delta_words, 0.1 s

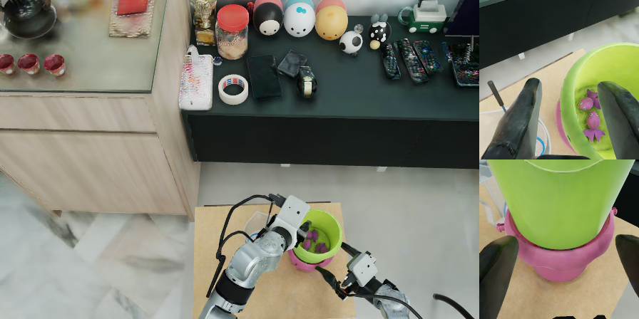R 197 1003 260, -63 34 69, 74 1 67, 71. L 109 923 335, 44 63 64, 83 -1 -56, 42. Camera 1295, -2 89 46, 100 2 0

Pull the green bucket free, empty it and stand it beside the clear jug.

R left 6 down 5 away 4 tipnear 1 tipright 1 L right 3 down 13 away 6 tipaway 0 open 1
